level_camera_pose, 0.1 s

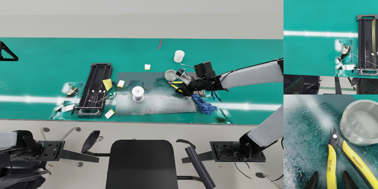R 220 580 408, -48 79 38, 63 1 77, 44. L -519 287 343, 1 89 45, 100 0 -2, 95. Camera 597, -1 85 53, 100 1 0
R555645352452579538563501577044 L370572336501589545600500498095

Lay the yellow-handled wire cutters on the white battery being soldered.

R555645352452579539563501577039
